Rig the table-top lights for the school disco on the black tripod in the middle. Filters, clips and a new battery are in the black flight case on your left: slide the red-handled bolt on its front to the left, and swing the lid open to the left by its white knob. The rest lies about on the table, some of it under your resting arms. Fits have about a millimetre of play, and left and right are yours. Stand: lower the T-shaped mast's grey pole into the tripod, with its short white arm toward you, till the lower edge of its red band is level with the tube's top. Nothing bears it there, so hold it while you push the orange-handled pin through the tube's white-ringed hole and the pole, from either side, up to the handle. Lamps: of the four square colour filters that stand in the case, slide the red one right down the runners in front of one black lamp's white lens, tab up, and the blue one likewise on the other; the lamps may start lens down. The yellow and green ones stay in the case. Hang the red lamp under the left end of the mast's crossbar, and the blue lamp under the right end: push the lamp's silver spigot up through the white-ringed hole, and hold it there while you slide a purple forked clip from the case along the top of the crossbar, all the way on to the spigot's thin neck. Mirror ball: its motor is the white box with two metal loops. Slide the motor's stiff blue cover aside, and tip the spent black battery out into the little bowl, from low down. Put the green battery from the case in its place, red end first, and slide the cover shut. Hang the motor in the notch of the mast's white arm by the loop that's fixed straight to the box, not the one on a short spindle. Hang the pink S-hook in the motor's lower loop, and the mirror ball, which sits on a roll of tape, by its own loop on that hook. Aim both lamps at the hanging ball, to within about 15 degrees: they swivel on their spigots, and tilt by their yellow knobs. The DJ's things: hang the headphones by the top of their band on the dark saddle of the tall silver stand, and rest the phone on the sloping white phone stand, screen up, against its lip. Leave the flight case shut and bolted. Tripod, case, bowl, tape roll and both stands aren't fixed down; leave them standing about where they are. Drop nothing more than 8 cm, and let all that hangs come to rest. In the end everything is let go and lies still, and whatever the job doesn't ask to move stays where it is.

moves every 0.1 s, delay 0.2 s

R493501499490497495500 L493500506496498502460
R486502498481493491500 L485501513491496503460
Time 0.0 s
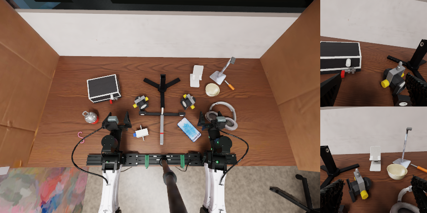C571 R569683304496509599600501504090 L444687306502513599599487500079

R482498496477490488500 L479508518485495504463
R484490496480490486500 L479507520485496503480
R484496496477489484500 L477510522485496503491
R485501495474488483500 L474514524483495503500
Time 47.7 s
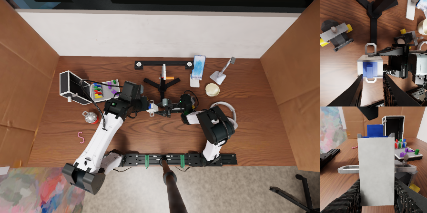C571 R492697313400509498498498600036 L483680313540585533590457501025

L514511504496499501500
L516502503
L517497505
L518492503500499499500
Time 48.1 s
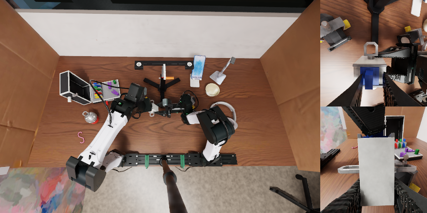C571 R493697314400509499499498600036 L487683314539587531591459502025

R498501499 L519488502501499498500
R498501499 L514492502
R499502500 L508497503
R499503500 L504501503
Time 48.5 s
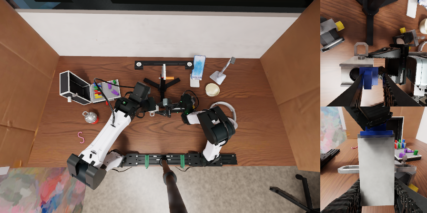C571 R493697314400509499499498600036 L492680314539586533591458502025

R499503501 L504502503
R499503501 L504501503
R500502501 L504502503
R500502501 L503502502
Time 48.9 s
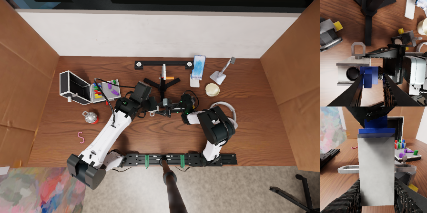C571 R493697314400509499499497600036 L492680314539586533591458503025

R500502500 L503502501
R500502500 L502502501
R500502500 L502501500
R500502500
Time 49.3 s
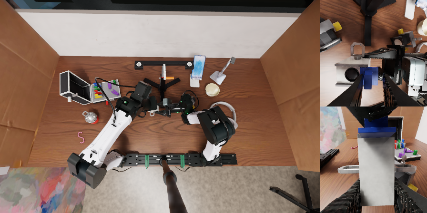C571 R493697314400509499499497600036 L493680315539586533591458503025

R500502500
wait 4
L491489496501501498530
L482478492502501497530
L473472492502500500513
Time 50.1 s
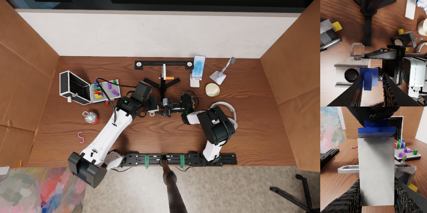C571 R493697314400509499499498600036 L493680315540586532590457503041

R499497500 L467469496503499502500
R509488510505505498490 L458485513500498508500
R519479520509511496490 L449502526497497514500
R535466533518517496490 L441516542494499518500
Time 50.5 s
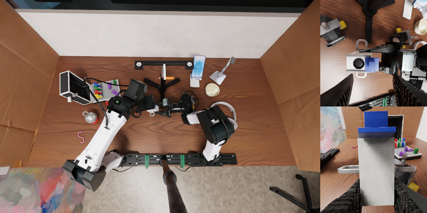C571 R494700314401513499500504600036 L483671315538587531591458506054

R547459545524523496490 L436524549492502520500
R560466549523527494490 L432525553493505519500
R567473550521530492490 L431524554494507518500
R574477547519531490490 L430525552495509517500
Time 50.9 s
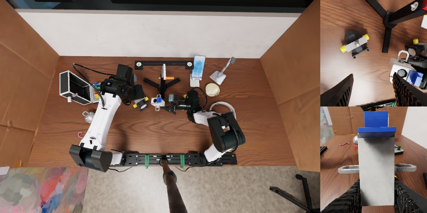C571 R509691326404517524522488597036 L466678332525594523595472512054

R578480543517531489490 L430527551496510516500
R581484537515531487490 L429529547497510516500
R583487533514531486490 L428530545497510515500
R586484530513531485490 L431529538498508515500
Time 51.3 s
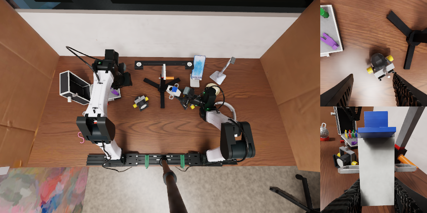C571 R534687340420522556550473582036 L446686353515597520598484507054

R589482529512531484490 L433529534498507514500
R591486523509530482490 L445526527500504513500
R592489519507529481490 L454525524501502512500
R591501511501528481490 L468533514499501509500
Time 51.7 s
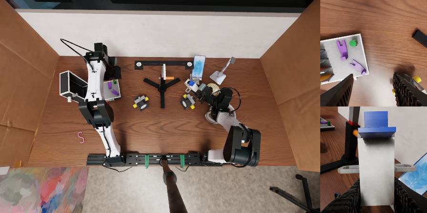C571 R563689347445530578569463562036 L429694367506597522600494502054

R590512506496527481490 L476543505496500507500
R581516502493524481490 L482540498494499505500
R575517500491521481490 L485537494493499504500
R562517498488517481490 L486527493494499504500
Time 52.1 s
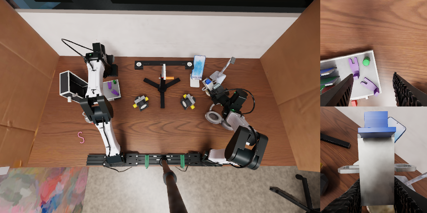C571 R588696347473545585577457547036 L426702373502597526600497501054

R555515498487515480490 L487519490494499504500
R536509502486510478490 L487516489494499503500
R523505505484506476490 L487516489494499503500
R516499506484503474490 L487516489494499503500
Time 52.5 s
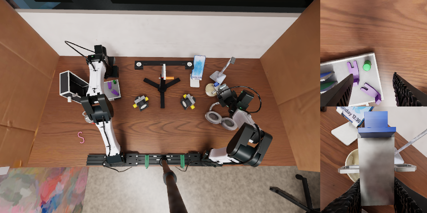C571 R601705344492564576576455546036 L426703374502597526600498501054

R511495508484501474490 L488516489494499503500
R511492507483501473490 L489513491495499503500
R512491507483502473490 L491509494497500502500
R512489508483503473490 L495505496
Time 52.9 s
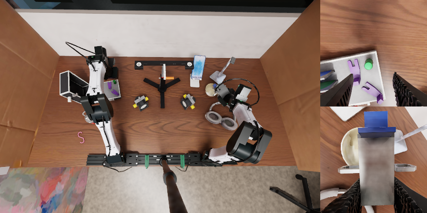C571 R601707344506580559565452559036 L423707371500597522600500502054

R512488507483503473490 L498502498
R512487507483503473490
R511486507483503473490
R510486508484504473490
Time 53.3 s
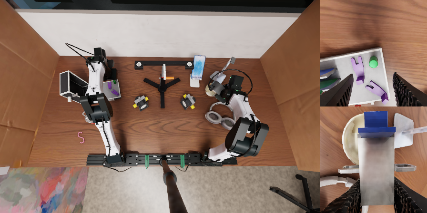C571 R600707345521588542555454570036 L422708371499598521600501501054

R509485509484505473490
R509484509484505473490
R508483510485505473490
R507482511486505472490
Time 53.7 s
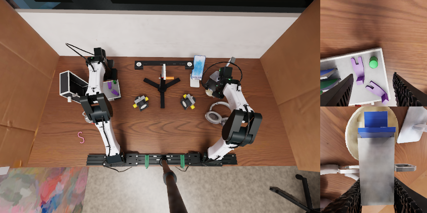C571 R598706346542589518543463582036 L422708371499598521600501501054

R506482512486504472490
R508488508486504474490
R510494503486505477490
R512494502493504482490
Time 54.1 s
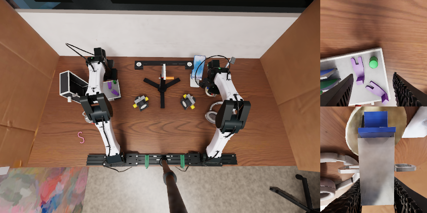C571 R597705348559581498537475589036 L422708371499598521600501501054

R511492505500503487490
R508488505503501490490
R507487505503500492490
R506490503501500493490
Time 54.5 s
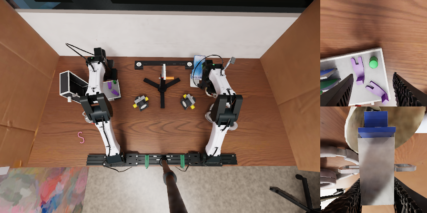C571 R599706348565576493538476589036 L422708371499598521600501501054

R505490503501500493490
R504492502501500494490
R502496501501500496490
hold
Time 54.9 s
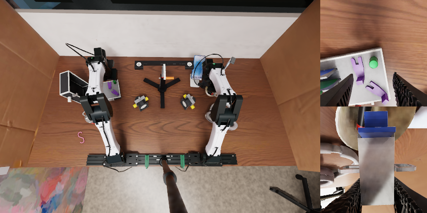C571 R600704349568573494537473589036 L422708371499598521600501501054

hold
hold
hold
hold
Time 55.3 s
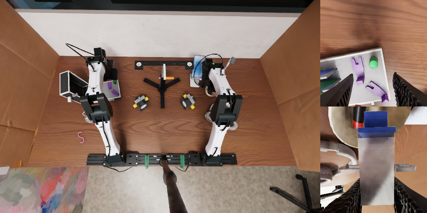C571 R600703349569572494537472589036 L422708371499598521600501501054

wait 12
L500508501
L500517503
L501523502
L501526502
L502528501
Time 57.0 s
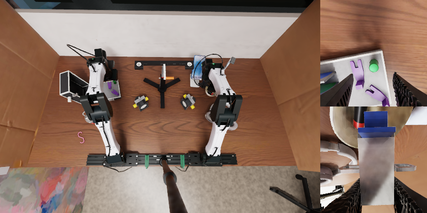C571 R600704349569572494537473589036 L422711372499597523600501501054

L502530500497500499500
L502526498496500499500
L503522497496500499500
L502516498496500499500
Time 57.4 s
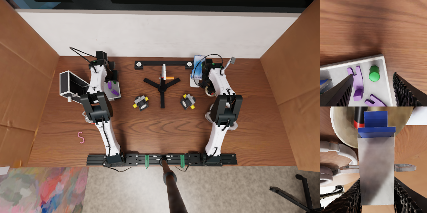C571 R600704349569572493537473589036 L422716373498597524600501501054

L502513499497500500500
L502513499
L502511499
L502510499
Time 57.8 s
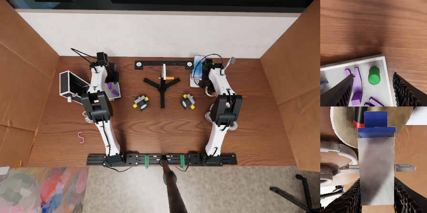C571 R600704349569572493537473589036 L422717373499597523600501501054

L502506500
hold
hold
hold
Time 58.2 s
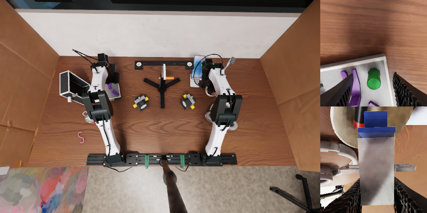C571 R600704349569572493537473589036 L422720372499598521600501501054

hold
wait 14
L500500500500500500460
L500499500500500500460
L500500500500500500469
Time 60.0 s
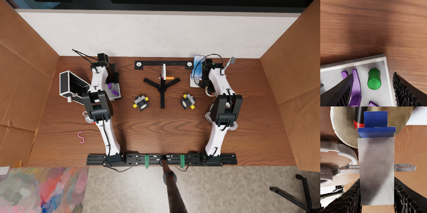C571 R600704349569572493537473589036 L422720372499598521600501502032

L500500500500500500483
L500500500500500500484
L500500500500500500484
hold
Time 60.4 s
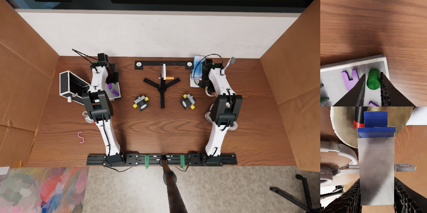C571 R600704348569572493537474589036 L422720372499598521600501502017

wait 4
R501483500 L500481502502500500490
R501467500501500499490 L499461505504500500490
R495451500506499503490 L501444504506500500490
R490442502512499506490 L503435502508501500490
R477446491512498513490 L519446488503501496490
R466450484514497518490 L533452477500502493490
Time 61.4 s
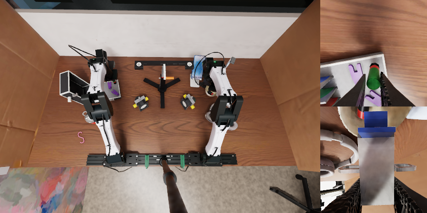C571 R598695346567574492537476590036 L422709371499598520600501502017

R447459478517494528490 L548450466500502490490
R432470473517491535490 L557448458500502488490
R419483473517489542490 L560447447499500487490
R411492473516487546490 L559448442499499486490
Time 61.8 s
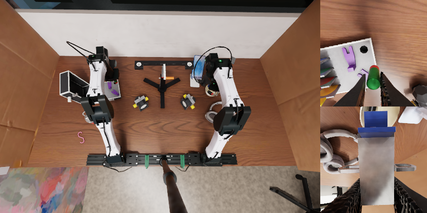C571 R583682338546588509539471587036 L435698360506599514600494500017

R406502472512486548490 L559449439500498485490
R402506471510485549490 L558449438501497484490
R401511473508484551490 L556449437502497483490
R401512472506484552490 L555450436503496483490
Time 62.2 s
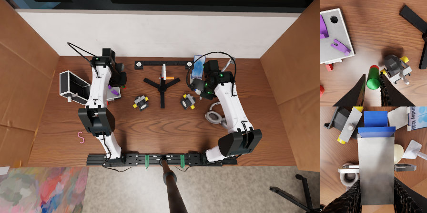C571 R557684330503596529537472589036 L452683342518598513598482501017

R403514473502484552490 L551454438504497483490
R403515472500483553490 L548458440503497483490
R410518473495484551490 L542467448503498484490
R417521471491484549490 L538474455503499485490
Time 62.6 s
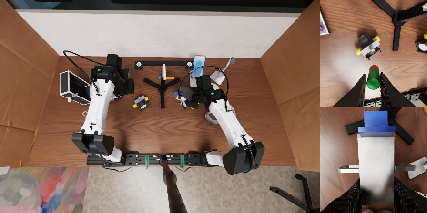C571 R529693326455582535533479592036 L467668324531593519595468501017

R428514472490484546490 L533495468502499489490
R437512471488483542490 L529511480501499492490
R449506470487482538490 L519524488498498495490
R456500470488481535490 L511527492497498497490
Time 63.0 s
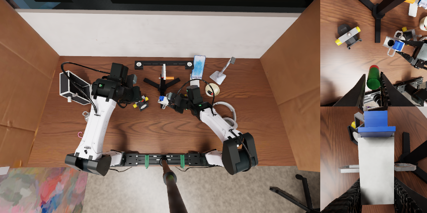C571 R508700323420553528526488596036 L478667316539589523592460500017

R464495470489479532490 L505516493
R469493469490478529490 L503505491
R476493472492479524490 L502499492
R482496474492480520490 L502498492
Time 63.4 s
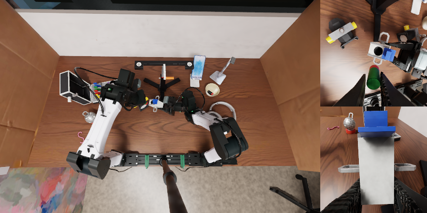C571 R496698319404522515513489599036 L479673316539590521591459503017

R490499480490485512490 L502497492
R496503483488489505490 L502497492
R498500488491492502490 L502497494
R499498491496494502490 L502499497
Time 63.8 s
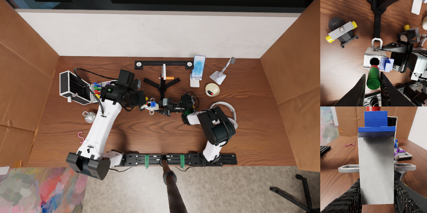C571 R493698316401510504504495600036 L479672315540589522591459503017

R499499492497495501490 L502501498
R499499493498495501490 L502501499
R499500495499496501490
R499500497499497501490
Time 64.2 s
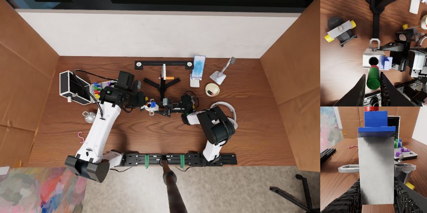C571 R493697314400509501501497600036 L479672314540589522591458502017

hold
R499498500
R499498501
R500498502
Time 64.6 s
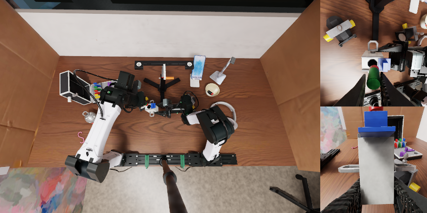C571 R493698313400509499498499600036 L480672314541589521591458502017

R500498502
R500499502
R500498502
R500498502
R500499502
R500499502
R500499502
R500499502
R500499502
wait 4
L502505500500500501490
L504511499501500502490
L504517498
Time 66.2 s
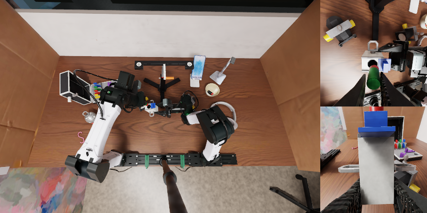C571 R492697313400508499498498600036 L481672315541588522591457501017

L501521496499498504490
L498515497499498504490
L497509497499498503490
L496504499
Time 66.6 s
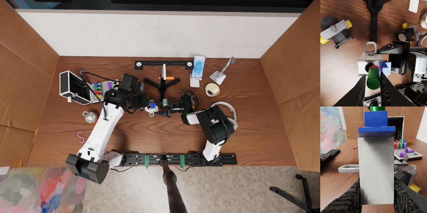C571 R492697313400508499498498600036 L483677314540589522591459501017

L496503499
L496503499
L496503499
L497503499
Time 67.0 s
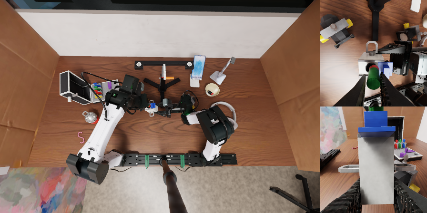C571 R492697313400508499498498600036 L482677314540589522591459501017

L498502499
hold
hold
hold
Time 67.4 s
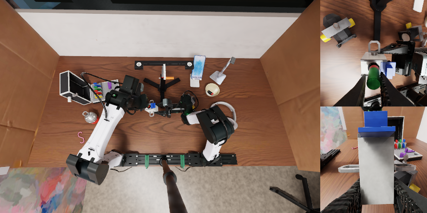C571 R492697313400508498498498600036 L482678314538590523592460502017

hold
L501502500
L502504500
L503507500
L504508500
L502505500
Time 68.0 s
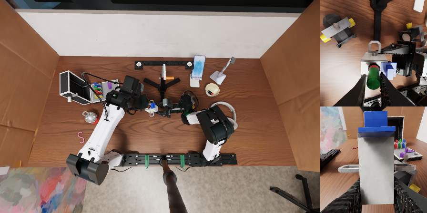C571 R492697313400508499498498600036 L482680314538589523592460502017

L502505500
L503506500
L503506500
L503506500
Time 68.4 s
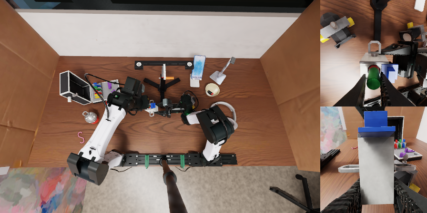C571 R492697314400509499499498600036 L483682314538590523592460502017

L503506501
L502505500
L501503500
hold
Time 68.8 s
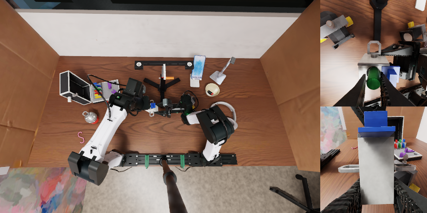C571 R492697314400509499499498600036 L484683314538590523592460502017

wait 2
L500501500501500500514
L500501500501500500509
L500500499500500500506
hold
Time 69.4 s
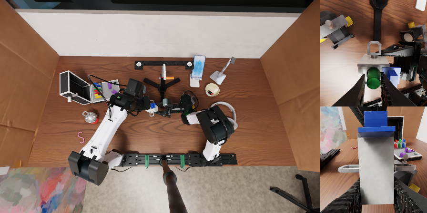C571 R492697314400509499499498600036 L484684314538589523592460502027

hold
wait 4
L494486498503500497500
L488472496506500495500
L497462493508500495500
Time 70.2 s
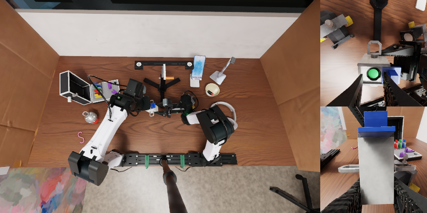C571 R492697314400509499499498600036 L483682313539589524591460502026

L510458493510500496500
L518475500506499499500
L519494504501496502500
L510504507498495502500
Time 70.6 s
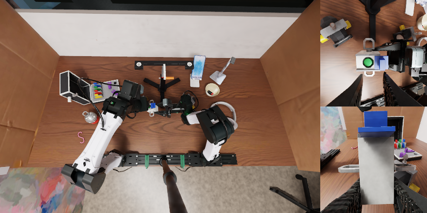C571 R492697314400509499499498600036 L485672310543585531590456497026

L504504509499495502500
L501500509500497501500
L501499508
L502499507
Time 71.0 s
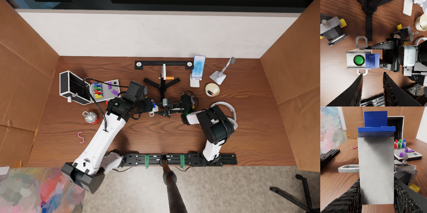C571 R492697314400509499499498600036 L487673310540586531591458501026

L502499507
L501499506
L501499504
L500499502
